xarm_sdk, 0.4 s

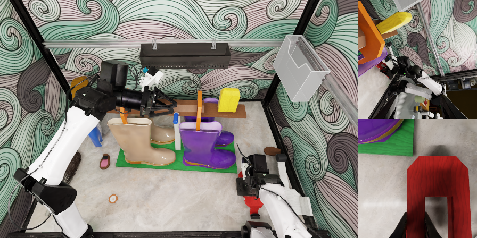R 196 -317 47, 30 -1 -95, -2 -100 0, 21. L 293 -27 441, -5 -97 -24, -40 -20 89, 57. Camera -127 -56 888, 64 1 -77, 0 -100 -1
right.set_servo_cartesian([195.9, -316.8, 47.2, 180.0, -17.3, -0.9])
right.set_gripper_position(189)
left.set_servo_cartesian([292.6, -26.9, 441.1, 105.4, -22.5, -8.9])
left.set_gripper_position(519)

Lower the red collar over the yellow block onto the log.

right.set_servo_cartesian([192.5, -317.1, 76.0, 179.8, -17.0, -0.8])
right.set_gripper_position(0)
left.set_servo_cartesian([292.7, -26.9, 441.0, 105.4, -22.5, -8.9])
left.set_gripper_position(524)
